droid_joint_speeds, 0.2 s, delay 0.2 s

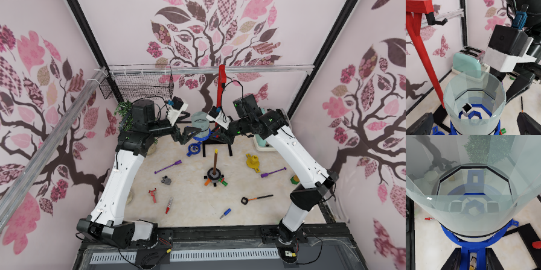R joints 36 102 122 -64 -27 -22, 312 12 376, 26 74 -61, 94 -35 -2, 24. L joints -14 78 96 -39 48 17, 315 96 446, 44 -86 -25, -90 -45 -3, 87. Camera -127 63 894, 65 -1 -76, -3 -100 -1

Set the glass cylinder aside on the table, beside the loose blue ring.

[0.00, 0.00, 0.00, 0.00, 0.00, 0.00, 1.00, -0.11, 0.11, 0.02, 0.06, -0.06, 0.00, 0.01]
